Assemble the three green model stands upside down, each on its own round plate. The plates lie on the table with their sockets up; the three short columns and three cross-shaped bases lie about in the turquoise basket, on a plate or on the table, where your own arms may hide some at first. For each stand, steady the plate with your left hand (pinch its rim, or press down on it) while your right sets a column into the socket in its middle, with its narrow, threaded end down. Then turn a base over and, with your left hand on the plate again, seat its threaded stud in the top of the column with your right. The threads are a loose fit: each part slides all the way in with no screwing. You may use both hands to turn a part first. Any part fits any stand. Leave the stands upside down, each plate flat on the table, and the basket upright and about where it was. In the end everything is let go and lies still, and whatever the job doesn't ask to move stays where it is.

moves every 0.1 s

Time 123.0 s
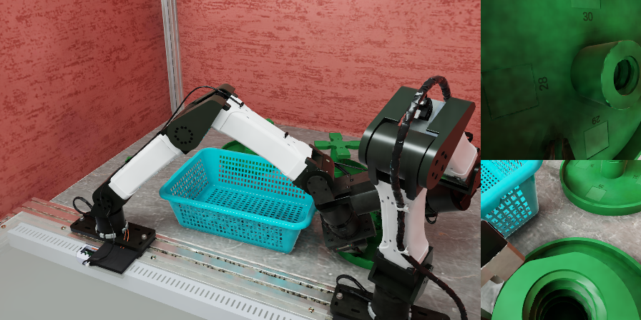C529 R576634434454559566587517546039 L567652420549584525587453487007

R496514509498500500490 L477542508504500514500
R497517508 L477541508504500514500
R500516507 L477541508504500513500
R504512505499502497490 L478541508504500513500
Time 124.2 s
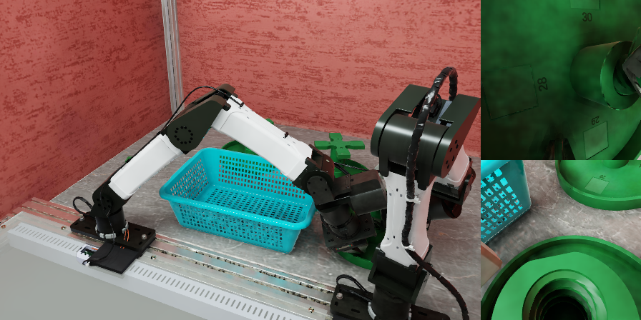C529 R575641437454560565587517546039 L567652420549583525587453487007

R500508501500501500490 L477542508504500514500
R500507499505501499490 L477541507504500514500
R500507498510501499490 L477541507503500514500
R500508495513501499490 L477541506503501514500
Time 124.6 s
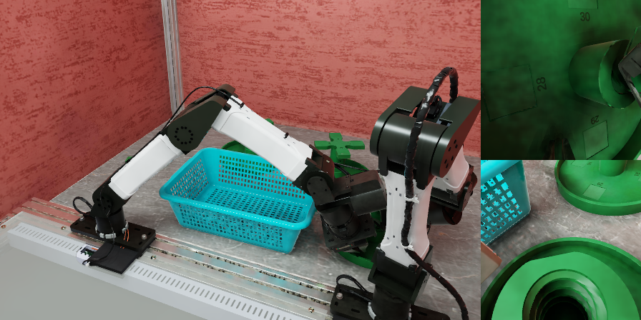C529 R575641437454554571588515546039 L567652421549583527587453487007

R500509495514500498490 L477541505503501514500
R500510494514499497490 L477541505503501514500
R500510494514499497490 L477541505502501514500
R500509494512500497490 L476541505502501514500
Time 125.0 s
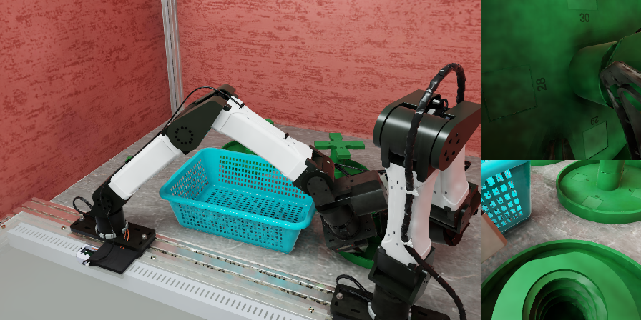C529 R575644436455543578588506547039 L568652421550583527587452487007

R500508495511500498490 L476541505502501514500
R499507496506500499490 L475541506502500514500
R498508496 L475541506502500514500
R498511494497501499490 L475541506502500514500
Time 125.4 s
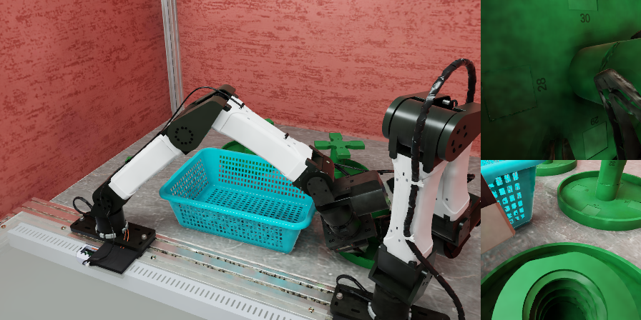C529 R575644435454535582587501548039 L568652421550583527587452487007

R497513493494502500490 L475541506502500515500
R498513493493502500490 L475541506502500515500
R498513493493502500490 L475541506502500515500
R498513493493502500490 L476541506502500515500
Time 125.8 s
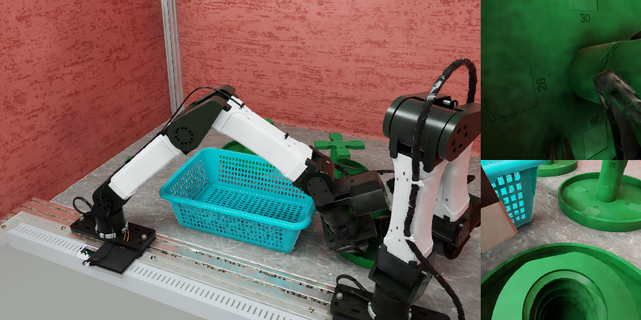C529 R575644435454534582587500549039 L568652421550583527587452487007

R498513493493502500490 L475541506502500515500
R498513493492502501490 L475541506502500515500
R498513493492502501490 L475540506502500514500
R498513494493502501490 L475541506502500514500
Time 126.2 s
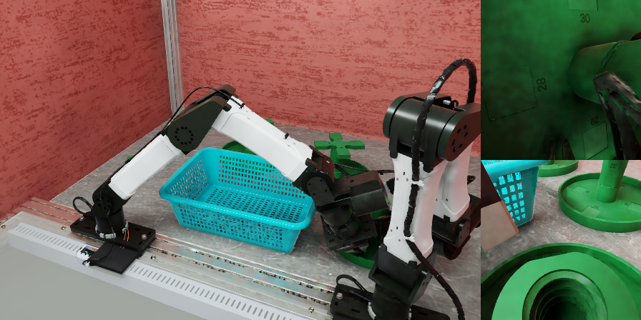C529 R575644435454534582587499549039 L568652421550583527587452487007

R498512494492502501490 L475541506502500515500
R500506497496501501490 L482531505502500511500
R502499501500500500490 L488521503501500508500
R503499500499500500538 L494506501501500504500
R503499499499500500538 L501491499500500501500
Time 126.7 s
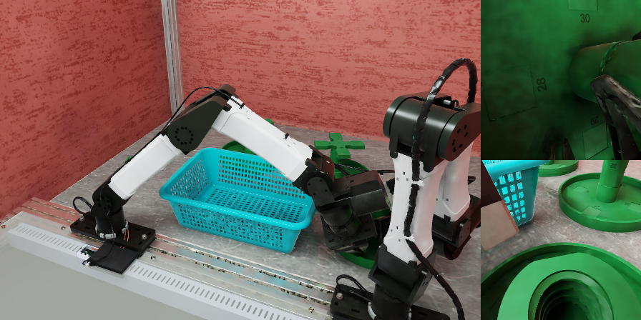C529 R575644435454534582587499549043 L568652421550583527587452487007

R504498498499500500533 L500480498
R506495499 L500469497
R509490496 L496459494
R510486492 L496450490
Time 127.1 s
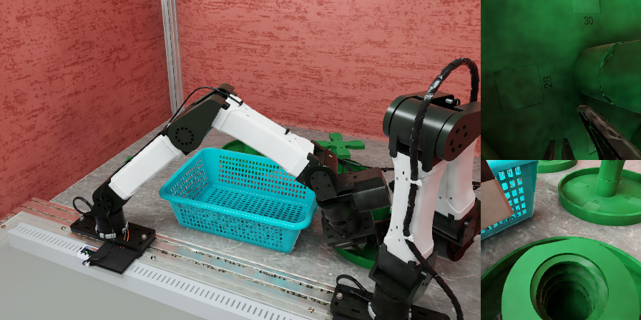C529 R577644433455536582588501548076 L565651421544585527590458486007

R512479485 L489445485500500497500
R510474479502498499500 L485436480499499494500
R505474479500499504500 L477423491501500495500
R496478481498499509500 L471416506503501496500
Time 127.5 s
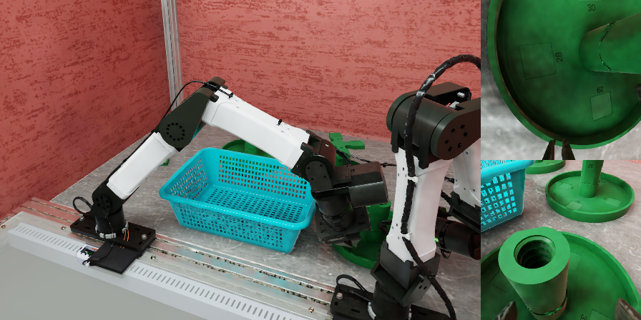C529 R584639428459537583589499545076 L559642416542587526591461484007

R491473485496499513500 L460421537506502503500
R493465488494499514500 L452431560509503509500
R489454494491498515500 L445442574510504514500
R482447498489497517500 L439449576510506517500
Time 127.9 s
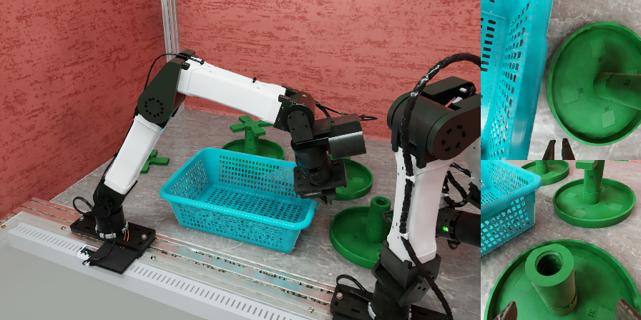C529 R584629426455537581589509545076 L546626434532589532594472482007

R470447501484496520500 L434454569508509518500
R463450502480496524500 L431456563506511519500
R461459502476497527500 L429460560504512520540
R463465502473499528500 L428463560502513520540
